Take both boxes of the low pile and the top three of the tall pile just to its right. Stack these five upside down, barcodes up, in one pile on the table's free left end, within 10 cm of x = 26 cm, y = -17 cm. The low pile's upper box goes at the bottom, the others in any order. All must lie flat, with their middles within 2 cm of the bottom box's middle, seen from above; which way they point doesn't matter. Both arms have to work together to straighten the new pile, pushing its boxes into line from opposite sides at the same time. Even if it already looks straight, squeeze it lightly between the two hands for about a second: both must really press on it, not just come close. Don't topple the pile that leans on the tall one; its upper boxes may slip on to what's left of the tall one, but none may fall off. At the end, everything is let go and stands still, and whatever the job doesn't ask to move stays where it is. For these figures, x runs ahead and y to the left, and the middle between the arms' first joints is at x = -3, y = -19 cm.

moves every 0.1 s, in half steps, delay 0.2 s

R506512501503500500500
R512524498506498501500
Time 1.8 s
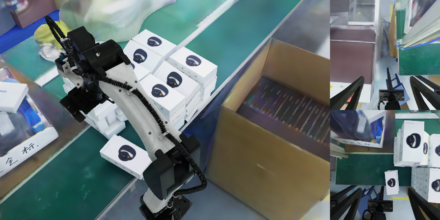C551 R449659376463589527560501580094 L365657271464588530564501577094

R525546495514496501500
R535554495521494503500
R531540500524494506500
R528536508529492507500
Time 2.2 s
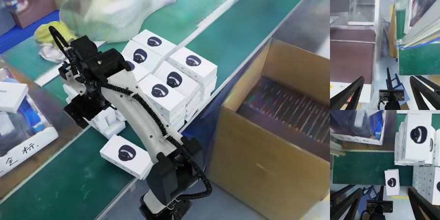C551 R451666375464589526559500580094 L365657271464588530564501577094

R524544514532492507500
R532560510531490506500
R523538512527492504500
R520534515528490505500
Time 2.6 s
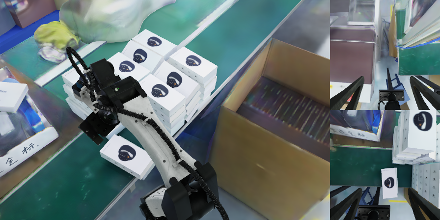C551 R457677373462586534558494581094 L365657271464588530564501577094

R517540514529488507500
R528560505529488507500
R517540504525488508500
R509536505523486509500
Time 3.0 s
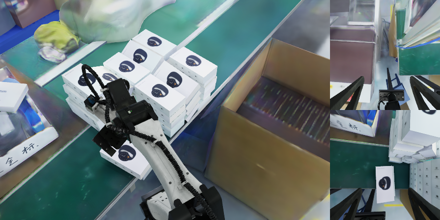C551 R463688373462583542556485581094 L365657271464588530564501577094

R505536509522486508500
R511546504518486506500
R507534502515486506500
R499522506512488505500
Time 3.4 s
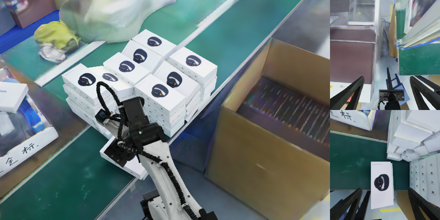C551 R468698373461579547555479581094 L365657271464588530564501577094

R494516505508488506500
R494516502505488506500
R496516501504490505500
R494514499504492505500
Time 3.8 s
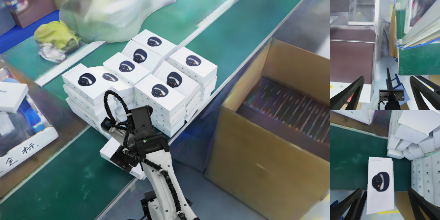C551 R471704373460578548553477582094 L365657271464588530564501577094

R493512498502492506500
R493504501502494506500
R493504501501494504500
R492508499498494504500
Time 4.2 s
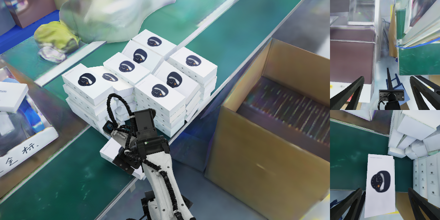C551 R471707373459578547551477583094 L365657271464588530564501577094

R490510498495494504500
R492508496495496504500
R492506496497496505500
R493500498499496506500
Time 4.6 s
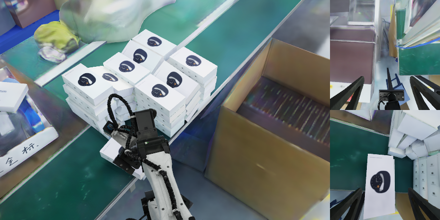C551 R471708374459578547551477583094 L365657271464588530564501577094

R493500498499496506500
R493500498501496504500
R492500496501496504500
R493500498
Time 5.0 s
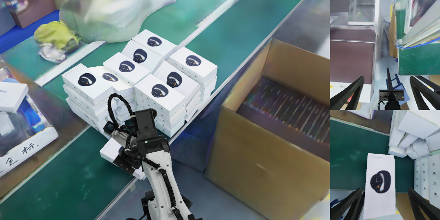C551 R471708374459579546551478583094 L365657271464588530564501577094

R494498499
R497498500
hold
hold
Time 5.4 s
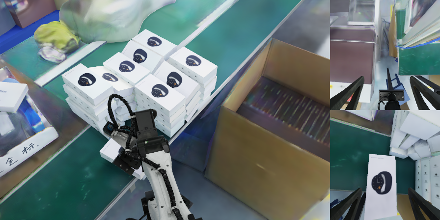C551 R470709373457578545550478584094 L365657271464588530564501577094

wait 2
R503518497489502496500 L504500502
R506534498481502495500 L510500502503500497500
R509554492468504493500 L519502505506500495500
R511566488460504489500 L530504509508500491500
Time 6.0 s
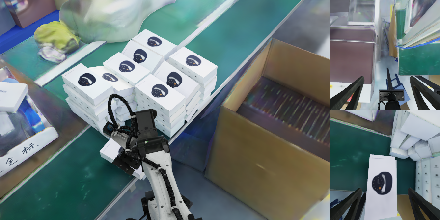C551 R470709373457579544549480585094 L365657271464588530564501577094

R510562484461504491500 L547502513513502487500
R510554484467504491500 L562498519518504485500
R509532490479504494500 L581498526525506480500
R505512493490502498500 L592498530526506475500
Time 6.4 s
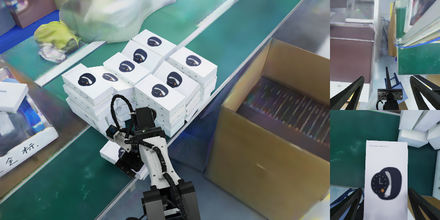C551 R472720371462589526550496586094 L366659271466589530563498578094

R503504495 L598500533528506471500
R502502496 L597502536530506470500
R502502496496500498476 L595504536528506469500
R502502493496500498476 L594502539528506469500
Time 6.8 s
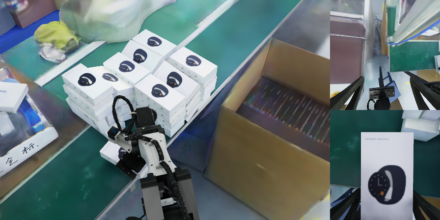C551 R473723371464590523551499586094 L376660275474588540564484575094

R502494493496500498486 L590500540528506469500
R502486493496500498491 L587500542531504469500
R499468493496502501491 L580496546531504469500
R498446494497504503491 L573492551534504472500
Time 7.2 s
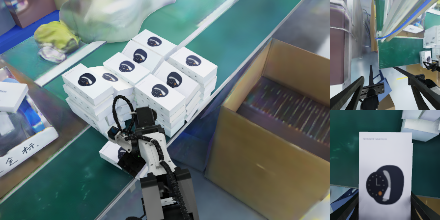C551 R473723371463590523551499586079 L388662280487586550562468572094

R492426494499510508490 L566488554534504475500
R485412497503516516490 L563488557534504475500
R476416494503524526490 L559484558535504473500
R470424489500530534490 L555484561535504473500
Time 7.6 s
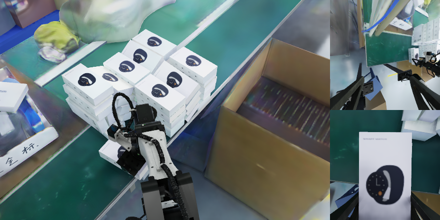C551 R473718370464591522553501585079 L398664285499581558557453567094

R463430487496534542490 L552482563536504475500
R460430489496536545490 L552480566536504475500
R458430490494534549490 L548478567538504474500
R457432492494532552490 L546476568538504474500
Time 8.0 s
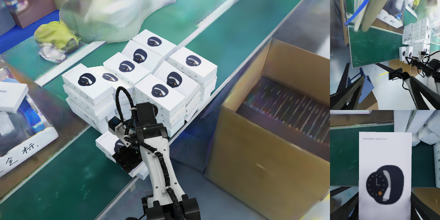C551 R470709368455585529564508576079 L406667293509574567551439560094

R455434490492530553490 L542474569539504475500
R454436491491528555490 L542470572539504475500
R452438493489524556490 L539466575539504475500
R451440494488522557490 L537464576541506477500
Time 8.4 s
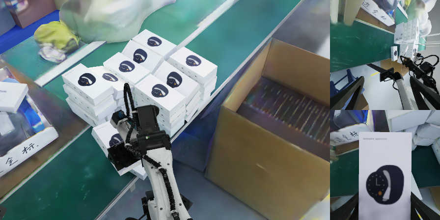C551 R466702367444575535573525564079 L412669302518564574542426553094

R451436497486518558490 L533462577541506477500
R449432495487516560490 L531464578541506477500
R449428498487512560490 L528464581539506475500
R448426497487510560490 L526468585539508475500
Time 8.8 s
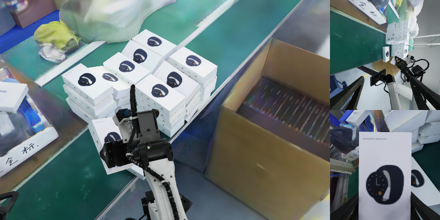C551 R461696364432563537572548551079 L416670311525552582533416543094

R449424498486506558490 L525466586539508475500
R448420497486504558490 L525462586542508476500
R451420497483500558490 L522458586542508476500
R451418494483498558490 L519456586543508477500
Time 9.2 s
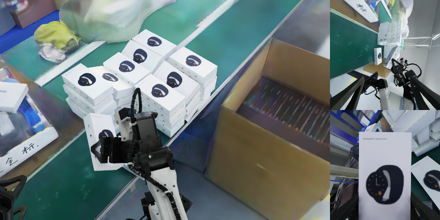C551 R455690363421549536560569539079 L419672323531539587521408534094

R451416494483496558490 L519454586542510478500
R451414491482492557490 L523454585543510480500
R451412491482488554490 L526452582540510482500
R455412493484486550490 L527452574537508485500
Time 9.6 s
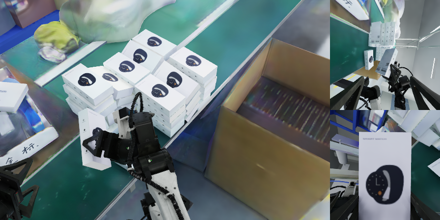C551 R449685361411535531543587525079 L420674336535525590509403523094

R464424494492488540490 L521450553532506492500
R468430493491488536490 L516444547530504496500
R470432491492486535490 L513438544530502499500
R470434491494486534490 L513440547527502498500
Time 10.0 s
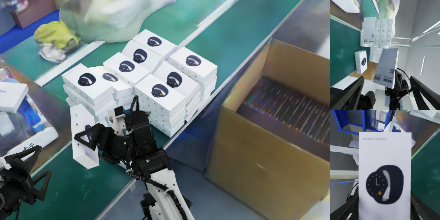C551 R443679360405521523525596513079 L423676346539515591501401516094

R476442494499488527490 L512446537523502499500
R480442491502490524490 L511448532521502501500
R482442491504490523490 L511450529520502502500
R482446491504488523490 L513452531518502503500
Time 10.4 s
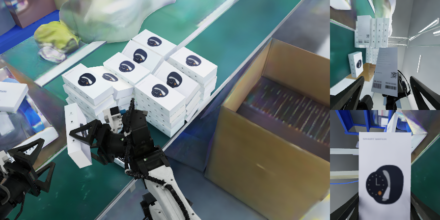C551 R440676360402513517514599503079 L424675351540510591498401511094

R482450491502490522490 L511456529517500502500
R484450490502490522490 L511458529515500503500
R485450489504490520490 L510460528515500503500
R491452492508492516490 L509460524515500503500
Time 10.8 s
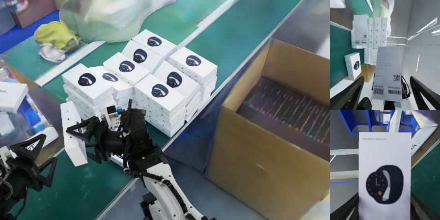C551 R437673359401508513508600497079 L425674354540508591498400509094

R492458494511496514490 L507460518515500503500
R495462494513496513490 L507460515515502503500
R495464494515498511490 L506460513515502503500
R496466495515498511490 L509460514515502503500
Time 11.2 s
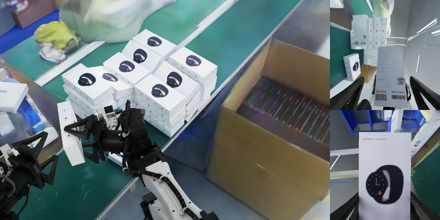C551 R436672359401505510504600494079 L425674355540508592498400509094

R496470495513498510490 L508466509513502503500
R497472497512500508490 L505478506508502501500
R499480498509500505490 L500490503
R500486500507502502490
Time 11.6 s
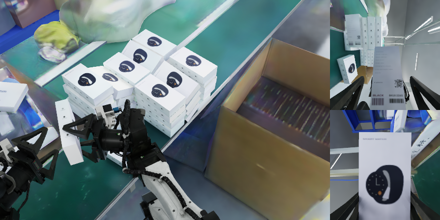C551 R436670358400502509502600497079 L426669357540503591499400504094

R500492503
R500494503
R500496503
R501496504
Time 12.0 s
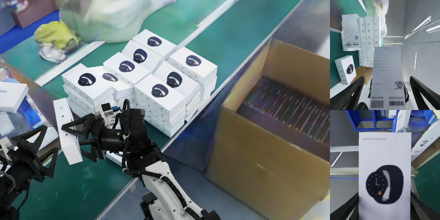C551 R436668358400501508500600498079 L426668357540502591499400502094

R501496504
R501496504
R501496504
R500496503
R500496503
R500496503
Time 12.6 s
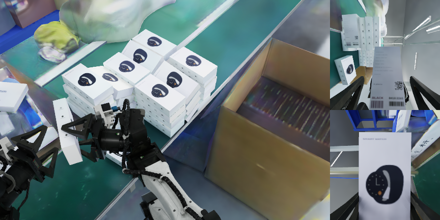C551 R436668358400501508501600499079 L426668357540502591499400502094

R500496500
hold
hold
hold
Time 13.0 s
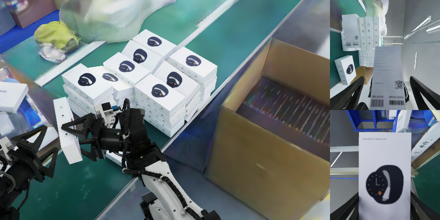C551 R436668358400501509501600499079 L426668357540502591499400502094

hold
R495498488501494502490 L500500500
R489498478501488502490 L500496500501500502500
R483498464501482502490
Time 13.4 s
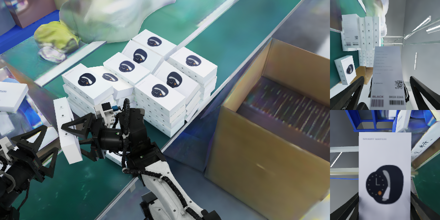C551 R435668358400501509501600499079 L426668357540502591499400502094

R481498458501480502490
R482498460501482502490
R491498474501488502490
R493498479501490502490
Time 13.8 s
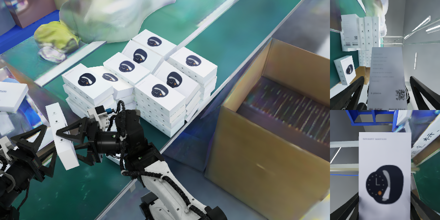C551 R433668353400501500501600499079 L426668357540501591499400502094

R496498483501492502490
R493498479501490502490
R493498479501490502490
R493498479500490503490
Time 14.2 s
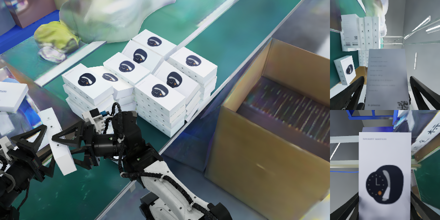C551 R431668349400501495501600499079 L426668357540501591499400502094

R493498479501490502490
R496498483501492502490
R497498490
R499498496
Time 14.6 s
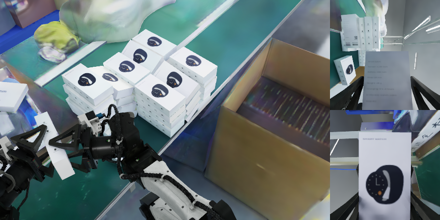C551 R430668346400501490501600499079 L426668357540501591499400502094

hold
hold
hold
L502500499500500500476
L502500499500500500476
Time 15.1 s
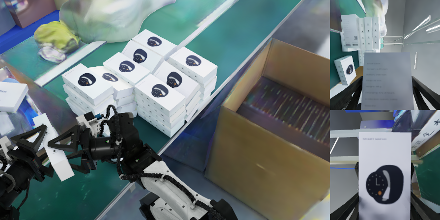C551 R430668345401501489501600499079 L426668357540501591500400502094

L500500500500500500488
L500500500500498500492
L500500500500500500492
L500500500500500500492
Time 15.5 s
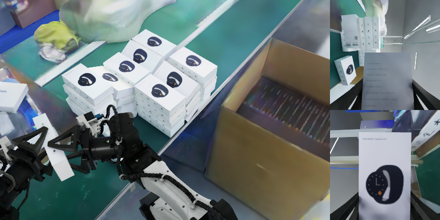C551 R430668345401501489501600499079 L426668357540501591500400502079

R500498500501500502515
R502498499501500502515
R500498500498500501512
R500508500 L500496500
R500508500
